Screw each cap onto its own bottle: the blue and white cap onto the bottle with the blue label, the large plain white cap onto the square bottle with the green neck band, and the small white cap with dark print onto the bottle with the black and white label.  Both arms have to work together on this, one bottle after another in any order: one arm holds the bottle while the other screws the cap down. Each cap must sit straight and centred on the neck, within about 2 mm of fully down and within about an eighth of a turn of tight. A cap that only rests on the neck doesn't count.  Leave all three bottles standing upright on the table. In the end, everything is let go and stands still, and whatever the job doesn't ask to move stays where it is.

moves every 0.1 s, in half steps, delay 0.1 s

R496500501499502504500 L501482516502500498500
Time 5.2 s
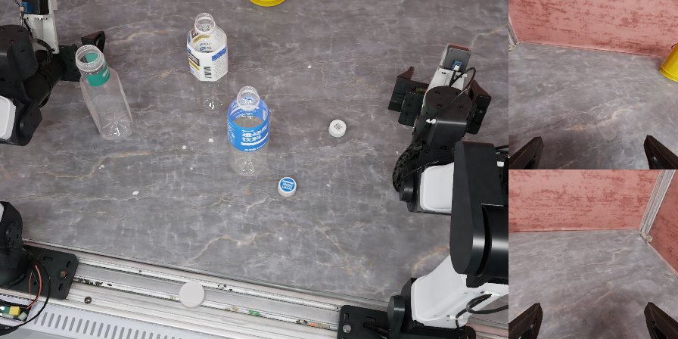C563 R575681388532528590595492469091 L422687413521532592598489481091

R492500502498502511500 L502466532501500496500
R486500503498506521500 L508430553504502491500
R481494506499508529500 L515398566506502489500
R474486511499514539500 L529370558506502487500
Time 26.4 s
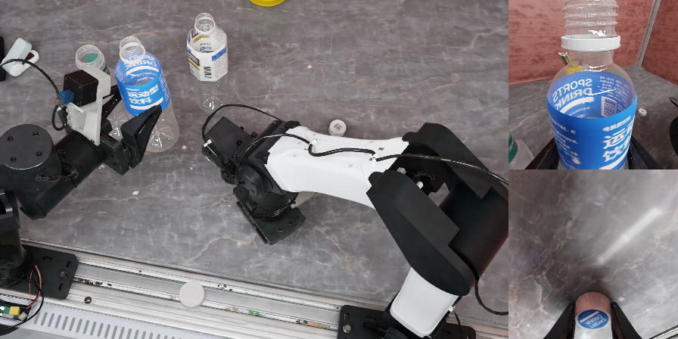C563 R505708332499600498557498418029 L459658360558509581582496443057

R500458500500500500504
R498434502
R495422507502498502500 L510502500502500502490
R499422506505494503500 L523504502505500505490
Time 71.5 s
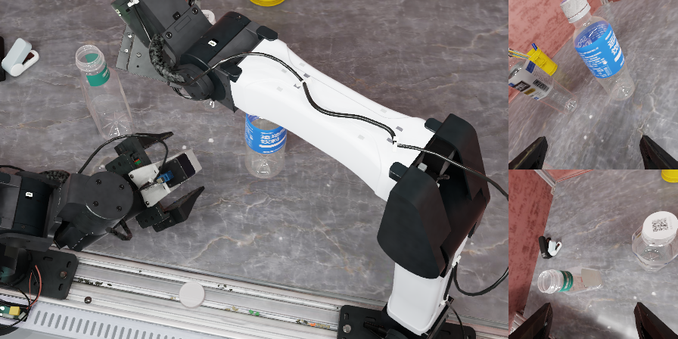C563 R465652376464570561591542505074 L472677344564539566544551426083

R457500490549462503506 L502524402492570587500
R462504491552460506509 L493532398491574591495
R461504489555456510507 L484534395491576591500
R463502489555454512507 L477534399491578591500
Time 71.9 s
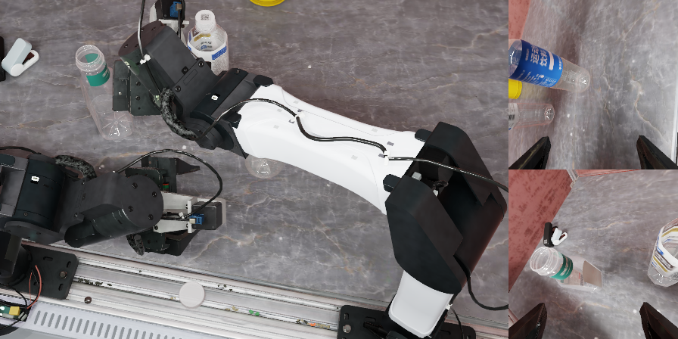C563 R460661373455561565589534530085 L476677330561567542495556418077

R463496489558452515500 L473532399491580589500
R462488491560454517500 L468530408490580585500
R464484495564458516500 L465528413488582584500
R463494499564464514500 L463532424484578576500
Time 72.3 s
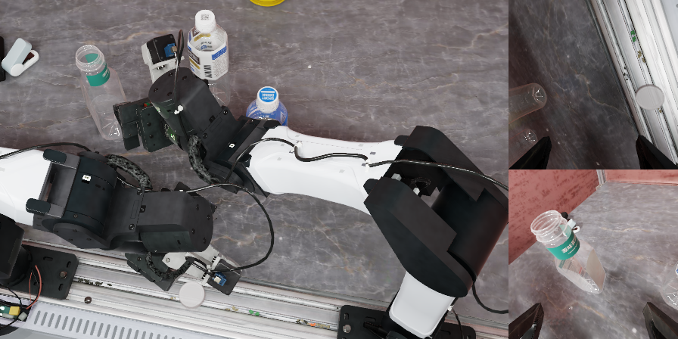C563 R457670370441547566580524555089 L477681317538590520444539427077

R464518501563470510500 L464536429481574571500
R469534500556478506500 L463544444482560556500
R474532501552484504500 L467546455484546542500
R480506502544490508500 L470540471487530527500
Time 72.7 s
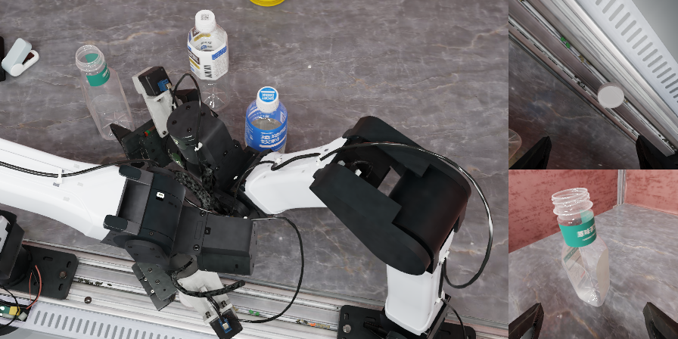C563 R453679370432531567572508569089 L476688309510599506415512448077

R482488499537494511500 L478534480489520516500
R489468496527494513500 L481520487492512510500
R495458495519496513500 L486512490493508505500
R501468496512498510500 L490502492494506503500
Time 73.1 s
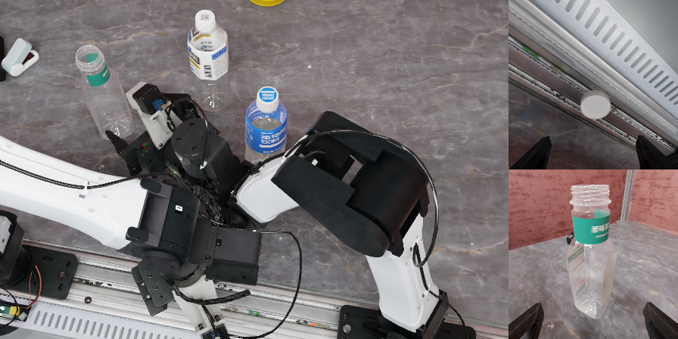C563 R450680370429519568569498572089 L474693307503600502410504456077

R503480495505498507500 L492500491494504503500
R503488495503500506500 L490500492497504505500
R505492495 L488500492495502505500
R505492495 L488500492497502505500
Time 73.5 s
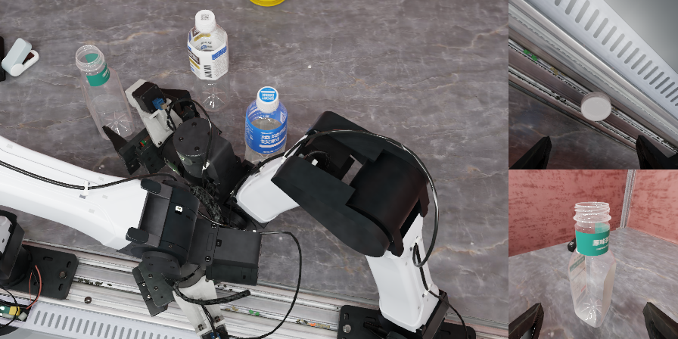C563 R450677370429515568569498572089 L474693307503600502410504457077

R505494495 L489500494497502505500
R505494495 L489500494497502505500
R505494495 L489500494497502505500
R505494495 L489500494497502505500
R505494495 L489500494497502505500
R503494495 L489500494497502505500
R502492498 L489500494497502505500
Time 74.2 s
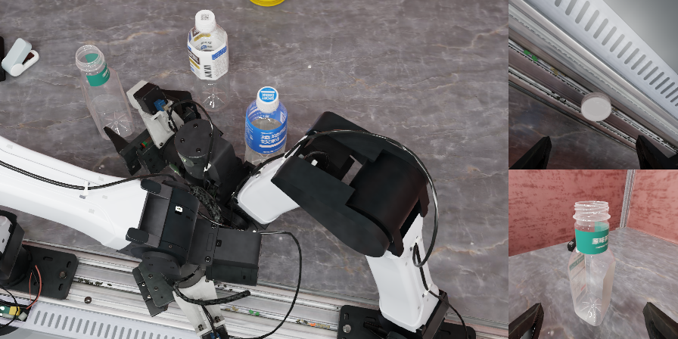C563 R451678370429515569569498572089 L474693307503600502410504457077

R500490498 L489500494497502505500
R500492498 L489500494497502505500
R500492498 L489500496
R500494500 L492500500
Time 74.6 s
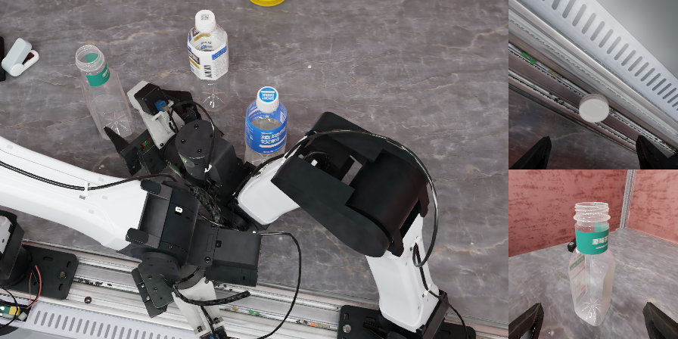C563 R451677370429514569569498572089 L474693306503600501410503457077

R500494500 L492498502
R500494498 L494498501
R500494498 L494498501
R500494500 L494498501
R500494500 L496498501
R487496515505498507500 L496514499498502502500
R474500534508498511500 L495528497
R456510549511498514500 L498544502496500503500
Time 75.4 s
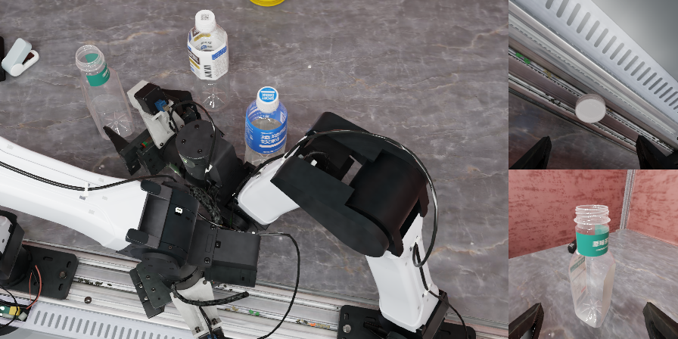C563 R450677370428512569569498572089 L472694306501600500409501458077

R446522557510498512500 L509552506
R449524554508498509500 L515552505
R453516552507498505500 L519548504499498494500
R463506542 L519534504498496492500
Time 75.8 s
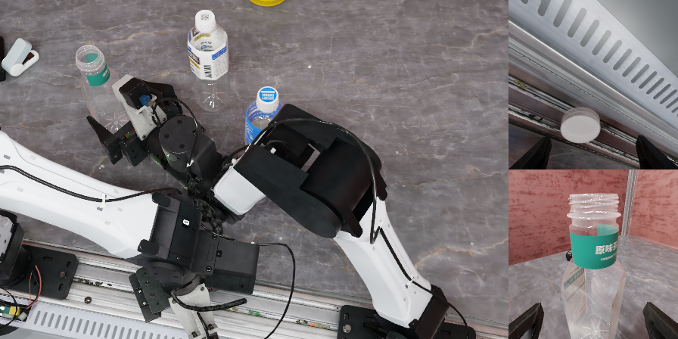C563 R442681378428506569569499572089 L471702306497600499409497459077

R471504532 L519524504498496492500
R486512521 L519514504498496492500
R492522514497498494500 L515508505499496494500
R495532507495498493500 L513504506501498496500
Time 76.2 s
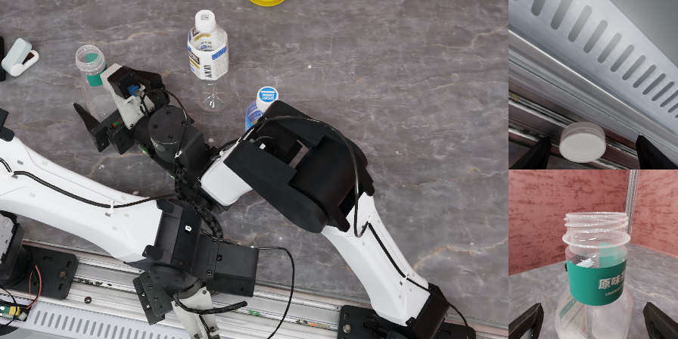C563 R438678381428501569569499572089 L471706306499600499409499459077

R496536503495498493500 L513504504503500495500
R496536503495498493500 L513504504
R497534505495498493500 L513504506
R499532506495498493500 L514504508
R499532506495498493500 L514504508
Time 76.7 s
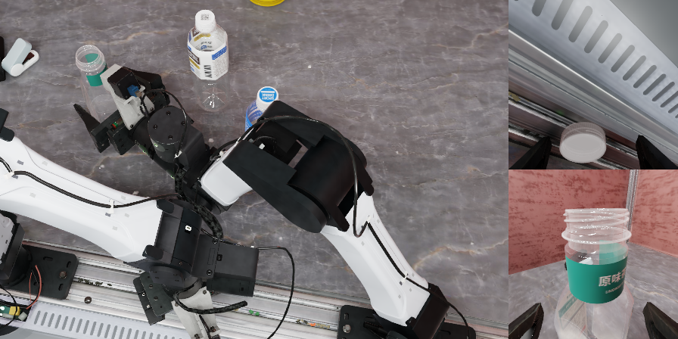C563 R438679381428501569569498572089 L471706306499600499409499459077

R499532506495498493500 L513504506
R497532505495498493500 L513504506
R497532505495498493500 L511504506
R496528503497498494500 L511504506
R496520503 L511504506
R496518503 L511504506
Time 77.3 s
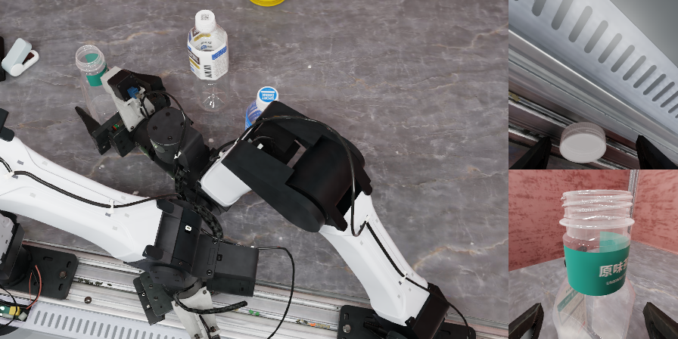C563 R438681381428503569569498572089 L471706306499600499409499459076

R497514505 L511504504
R497514505 L511504504
R497514505 L511504504
R496514503 L511504506
R496514503 L511504506
R496510503 L511504504
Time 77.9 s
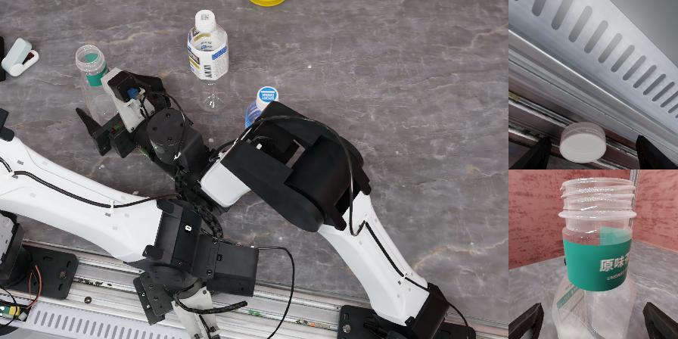C563 R438682381428504569569498572089 L471706306499600499409499459076

R496504503 L511504504
R496504503 L511504502
R496504503 L511504502
R499504504 L511504502
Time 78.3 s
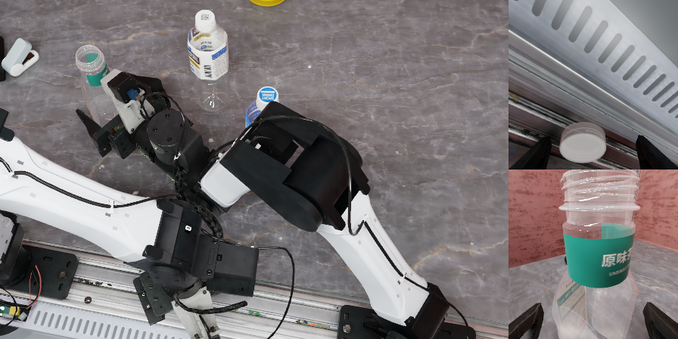C563 R437682381428504569569498573089 L471706306499600499409499459076

R499504504 L511504502
R498502502 L511504502
R499502504 L511504502
R499502504 L511504502
R499504504 L511504502
R499502504 L511504502
R499502504 L522500508501498494500
R499502504 L535496512502496491500
R499502504 L535496512502496491500
R499502504 L531496510502496491500
R499504504 L524498510502498491500
R500506502 L522498508502498491500
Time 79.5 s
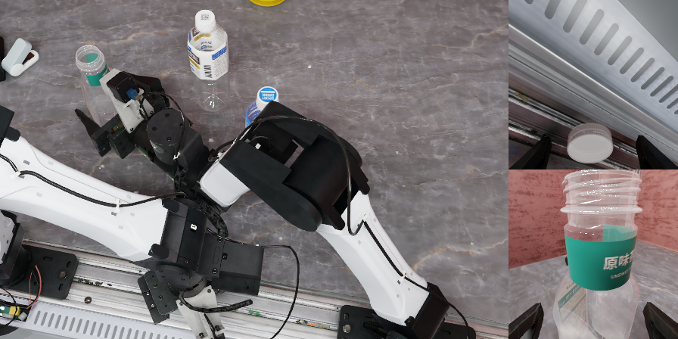C563 R437682381427504568568498573089 L473706306499600499409499458076

R500506502 L513498506501498494500
R500504500 L505500503502500498500
L505500503
L505500503
L505500503
L505500503
L505500503
L505500503
L505500503
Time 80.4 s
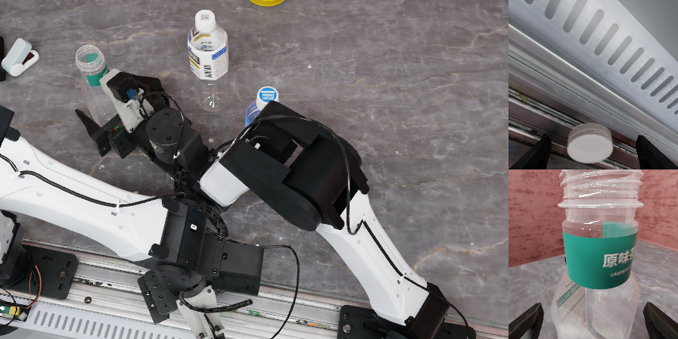C563 R437683381427505568568498573089 L473706306499600499409499458076

L505500503
L505500503
L505500503
L505500503
L505500503
L505498503
R505500503500500500482 L507500505502500498467
R507500507500500500482 L509500506502500498467
R505500507500500500462 L511500506501500496475
R505500503500500500471 L505498503500498498491
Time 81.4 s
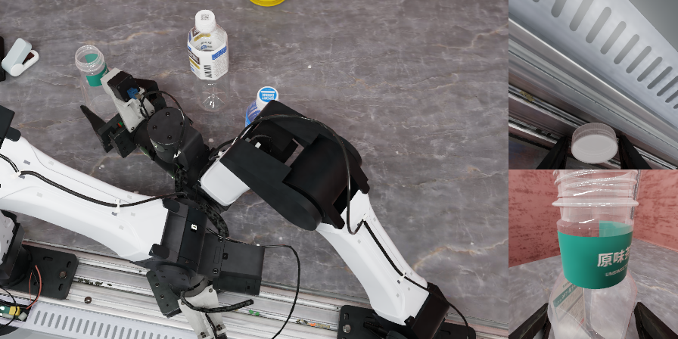C563 R437683382427505569569498573070 L475706307502600501409502459043

R502500500500500500476 L491496498497498505495
R500500500500500500476 L483496495496500509500
R500500498500500500476 L478496494496500509500
R502480500500500502490 L478486494496500509490
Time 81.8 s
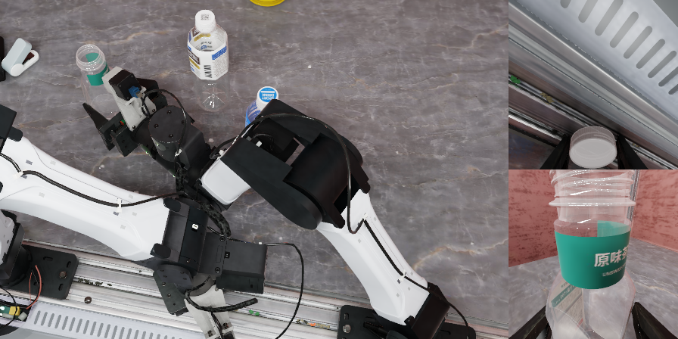C563 R438683382427505569569498573068 L477706308505600502409506459040

R502458502503500504490 L479476496496500509490
R504448501 L478454494494500509490
R504436501 L478430494494500509490
R499408494507502503490 L475402488497488507490
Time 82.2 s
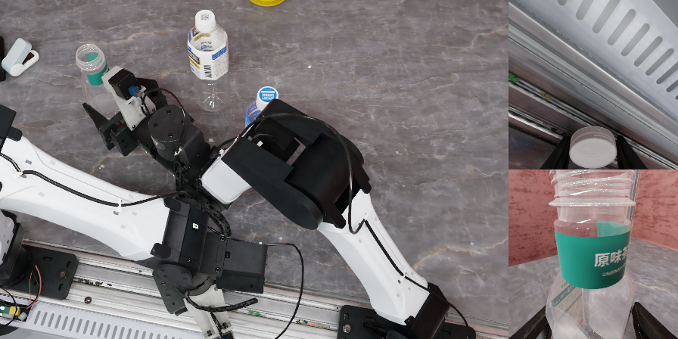C563 R438682382427506569569498573068 L477705308504600503409505459040

R496380489511506502490 L467384486501474504490
R496388478518508499490 L439374481504444499490
R499408474523510494490 L417372479507418497490
R506436468525508491490 L402376490502394491490
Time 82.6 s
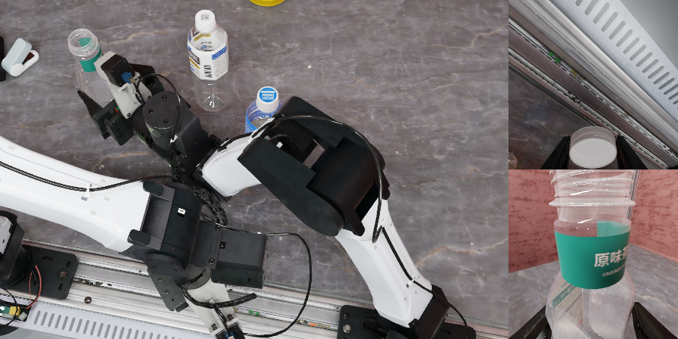C563 R438672382429505570570493571068 L477690306510599506416511447040

R515456471524506489490 L403380506499378486490
R532460476524504489490 L411384533491366485490
R541450478527502493490 L416384549483360485490
R542436476534500498490 L421386564475358484490
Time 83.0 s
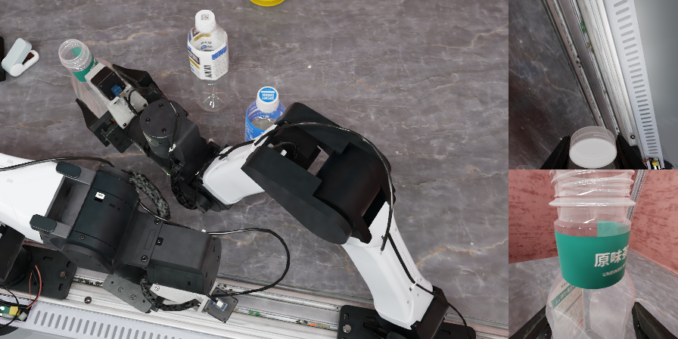C563 R439673378429507570568480570068 L467673305517598512457518412040

R540428474537498501490 L419388575468358484490
R534438473537498501490 L419398577464362484490
R532450476535496500490 L418406571462370485490
R528486478525496493490 L421418564462374483490
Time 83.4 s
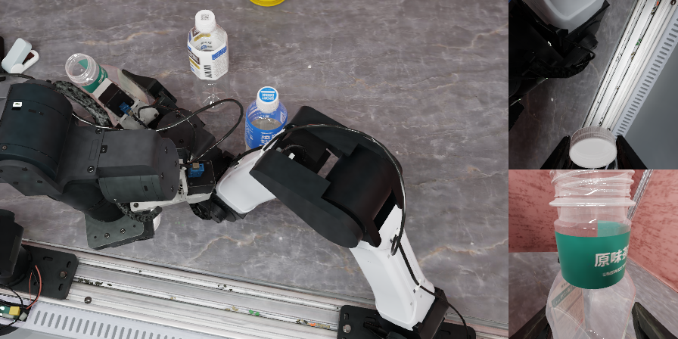C563 R443672374429503570566467568068 L461656318523596514527508404040

R525518481516496489490 L423426557463376479490
R519522484511496492490 L429436554465376476490
R515524485507498495490 L433442554466374474490
R508510490 L439452552466374472504
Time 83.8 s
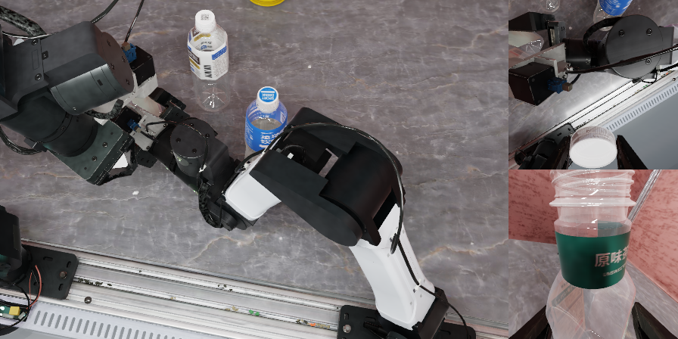C563 R446676372427503569562458567068 L455645332527594519580489441040

R501496494 L442460550468374470490
R499484494505498505490 L444470545467374468493
R501484496505498505490 L447476545467374468493
R501484496503498506490 L450488546467374466493
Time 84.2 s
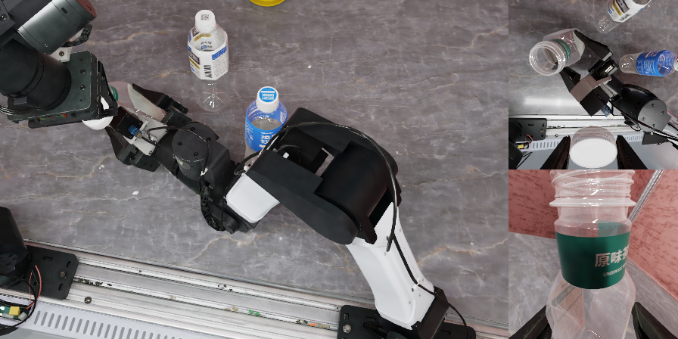C563 R446678372427505569560457567068 L449641345525593527596473505040

R501484496503498506490 L453496552469376463490
R501484496503500507490 L464514544474404468490
R501484496503500506490 L474532534479432476490
R501482496503500506490 L488536512484464483490
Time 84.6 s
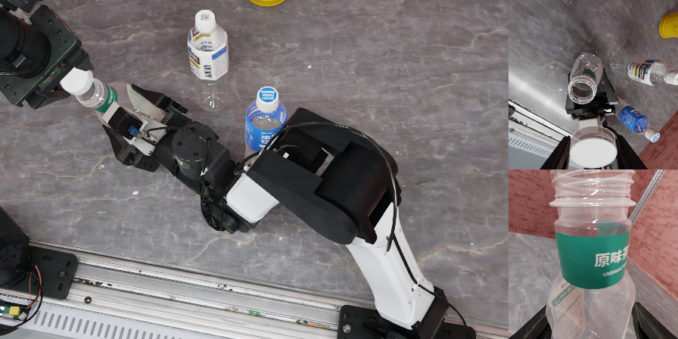C563 R446678372427505568560457567068 L443641358521593531571464560040

R501484496503500506490 L496522501489482486490
R501484496503500506490 L502504491493494487490
R501484496503500506490 L501494484496498489490
R502484498503500506490 L500494478495500493490
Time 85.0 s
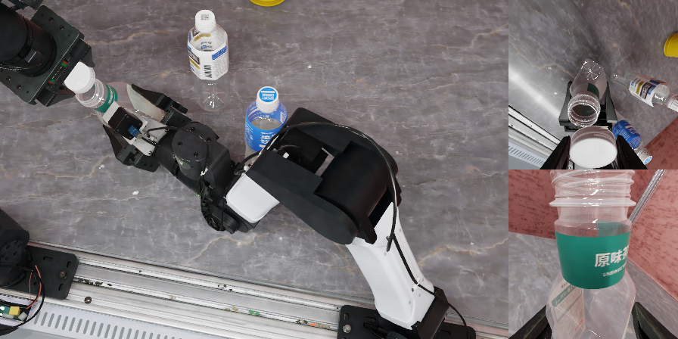C563 R446678372427505568560457567068 L442646362520593531563463569040

R502484498503500506490 L497494476495500493504
R501484496503500506490 L495496474493500495490
R501484496503500506490 L495496474493500495493
R502484498503500506490 L495496472493500495493
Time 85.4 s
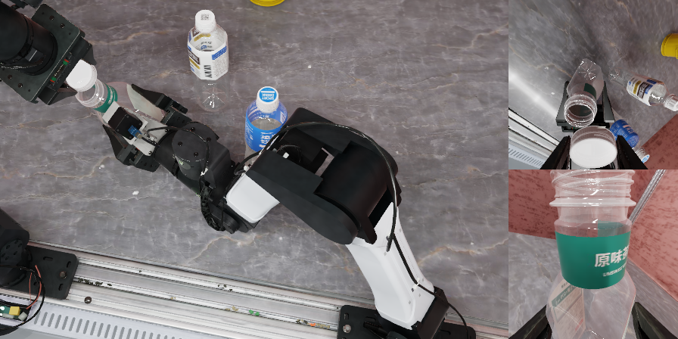C563 R446678372427505568560457567068 L443646362521592532562462569040

R502484498503500506490 L495496472493500495493
R502486498503500506490 L495496472493500495490
R502486498503500506490 L495496472493500495490
R502486498503500506490 L495496472493500495490
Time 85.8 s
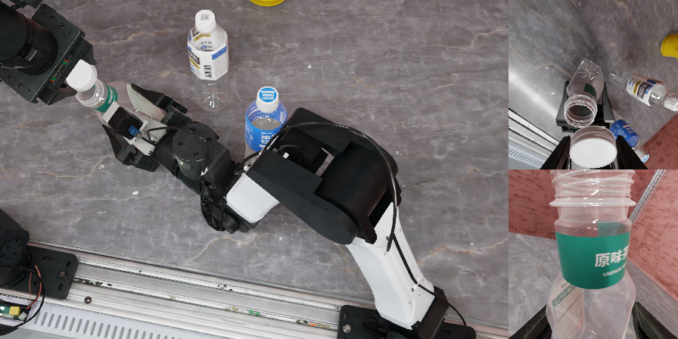C563 R446678372427504568560457567068 L443646362522592532562462569040

R501486496 L493498475493500497490
R501486496 L494502481494500499490
R502490498 L496504489494500501490
R502492498 L498504492
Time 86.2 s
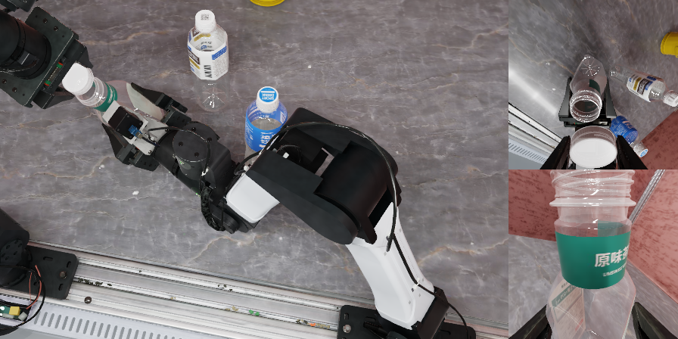C563 R446677372427503568560457567068 L442645360524592531561461569040

R502492498 L498504492
R502492498 L499504494
R502492498 L497504494
R502492498 L497504494
R502494498 L497504494
R502492498 L499504494
R502492498 L499504494
R502494498 L497504494
R501494496 L497504494496500501504
R501494496 L497504494496502501490
R502494498 L494528503494502501495
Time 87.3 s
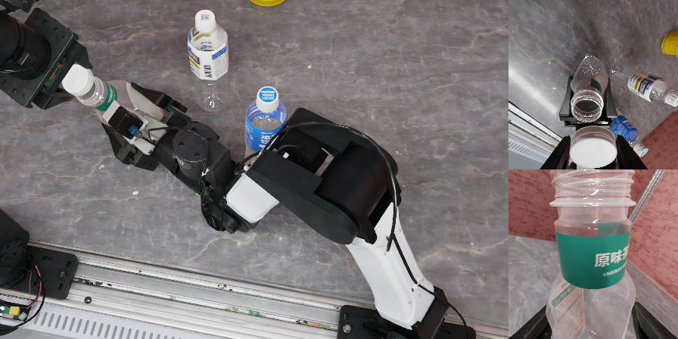C563 R446677372427503568561457567068 L442645360524592530560462570040

R502494498 L490552514492502500495
R502494498 L493548516494504499495
R502492498 L503524514500506498508
R502494498 L512504512506508497500
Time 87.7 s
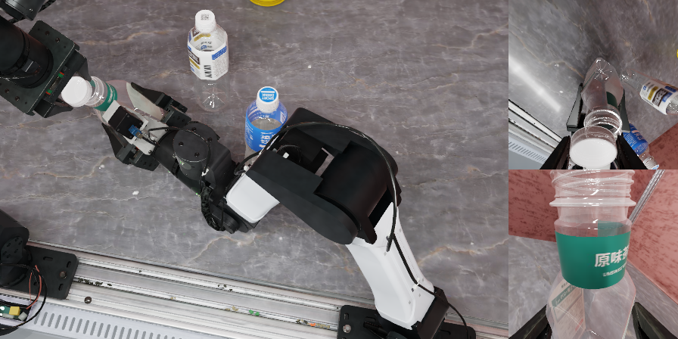C563 R446677372427503568561457567068 L440652360522594525559467573040

R502494498 L510504510506506497500
R502494498 L508510509504506499500
R502494498 L508512509
R502492498 L507520507500506498500
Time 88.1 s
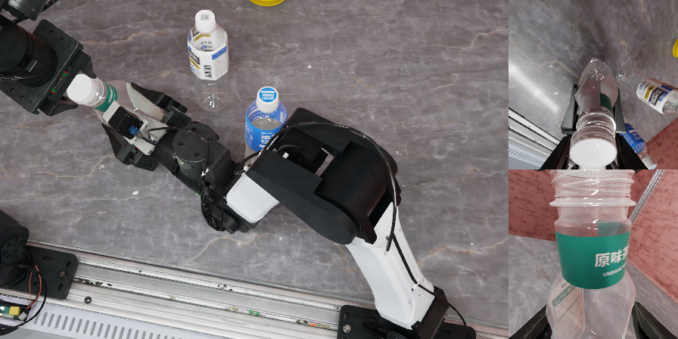C563 R446677372427503568560457567068 L441653362524593527560464572040

R502492498 L505526505498506498500
R504492497 L505530507495506497500
R504492499 L506532509493506497500
R504488497 L503526507494506499500
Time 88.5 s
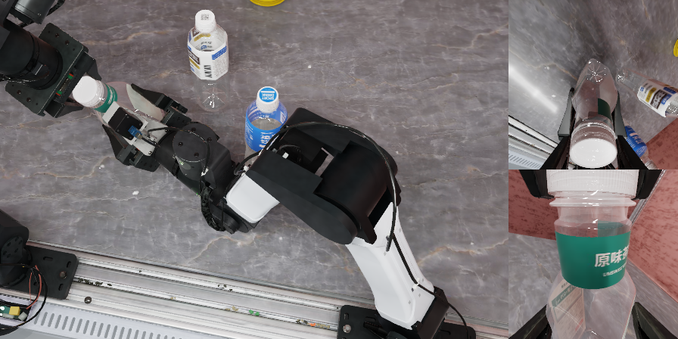C563 R446678372427505568560456567068 L442656363526593527560463571040

R502480498503500507490 L503518504494506501500
R500476498505500507490 L502512502499512504500
R500474498505500507490 L500512500502518508500
R500474498506500509490 L500512500511550516500
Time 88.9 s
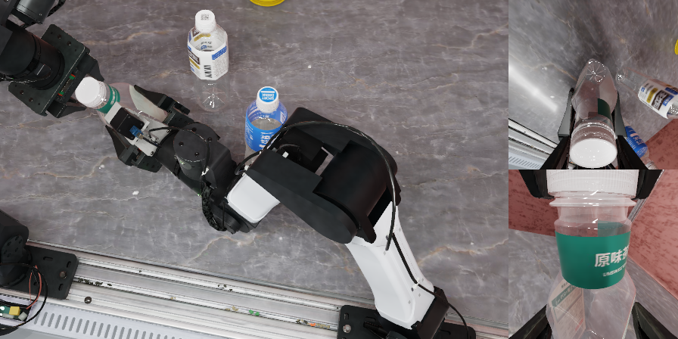C563 R447679372428506569560456567068 L442657364527593526561463570040

R500474498506500509490 L500512500521580526500
R500474498506500509490 L502512500529604533500
R500474498506498509490 L502510500531616537500
R499474496505498507490 L502512498534624540500
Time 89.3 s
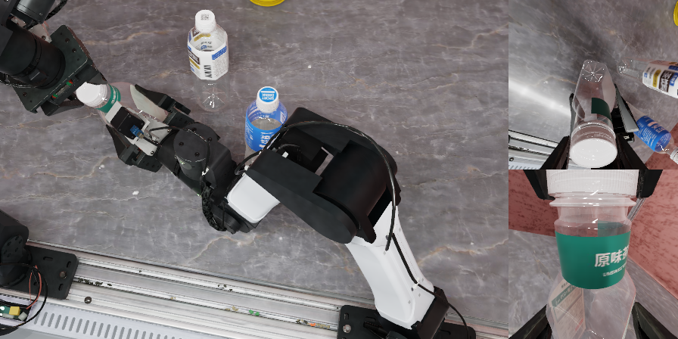C563 R447679373428506569561457567068 L442658364527592528583463541040

R497476496505498507490 L499512496534626540500
R497476496505498507490 L499512496537628542500
R497476496505498507490 L499512494537628542500
R497476496505498507490 L499512494537630542500
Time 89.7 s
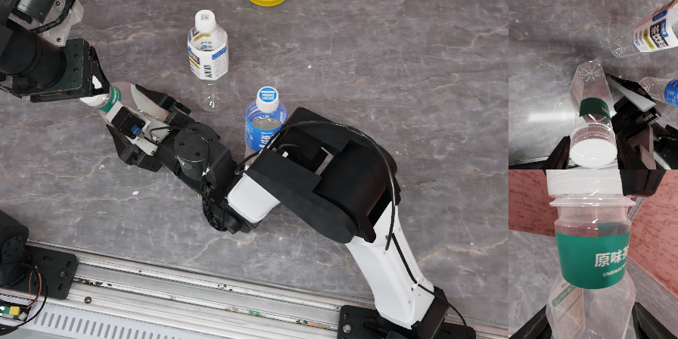C563 R447679373428506569561457566068 L442658364529591529595476482040

R497476496505498507490 L499512494537630542500
R497476496505498507490 L501512494537630542500
R495478495503496507490 L500512492539636543508
R495478495502496508490 L498512492539636543500
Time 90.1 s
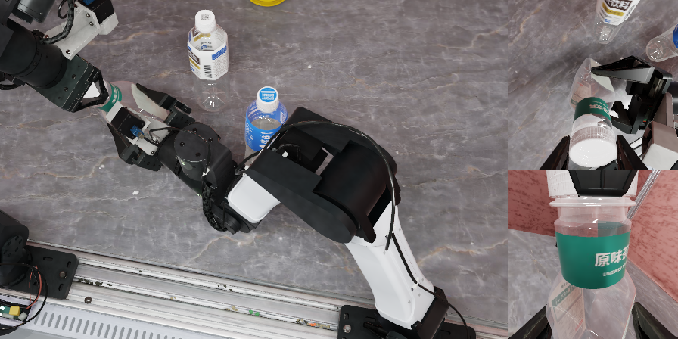C563 R448679373429505570561455565068 L440658364530591530573498431040

R493480493502494508490 L499512494541638545500
R492482491501494506490 L496494489544638549500
R492484491501494506490 L497476484547634552500
R492484491501494504490 L497476486536598540500
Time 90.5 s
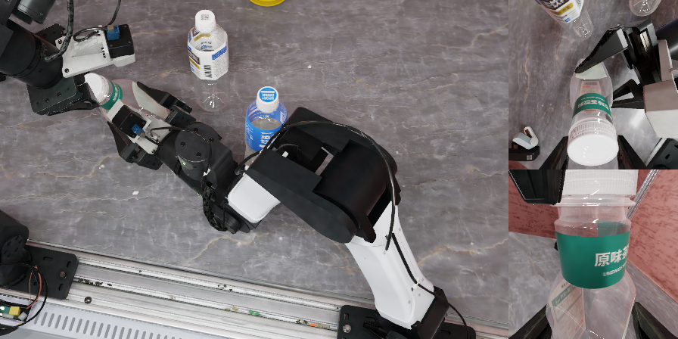C563 R448678373429503571563456565068 L439658365529591531521525406041

R492490491500494502490 L498482490523566526500
R493502493 L500494490509540515500
R495506495 L502496489503524507500
R497506496 L504496491501516504500
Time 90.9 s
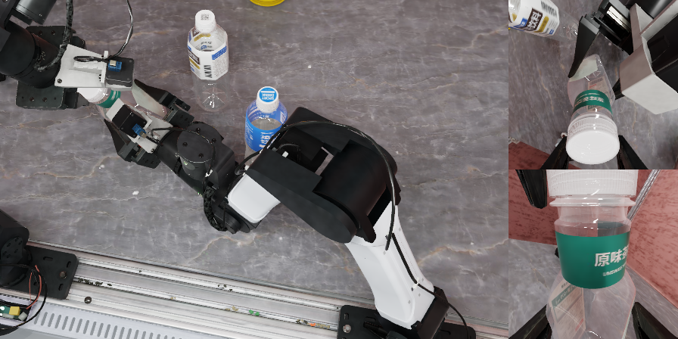C563 R447675373428500569563457565068 L438656365526590534488538408040

R497504496 L504496491498512502500
R498504498 L506496491498510500500
R498506498 L506496491498510500500
R498506498 L506496491498510500500
